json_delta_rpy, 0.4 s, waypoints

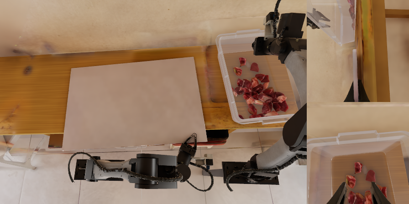R 487 -351 185, 62 1 -78, 1 -100 0, 39. L 146 -95 14, 89 -45 -7, -7 2 -100, 4. Camera -6 22 872, 34 7 -94, 2 -100 -7

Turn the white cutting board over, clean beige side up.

{"right": {"position": {"x": -0.1, "y": 0.3, "z": 0.2}, "rotation": {"roll": -0.1, "pitch": 0.4, "yaw": -0.5}}, "left": {"position": {"x": 5.8, "y": 8.1, "z": -6.0}, "rotation": {"roll": 1.5, "pitch": 0.1, "yaw": 2.6}, "grip": 0.00}}
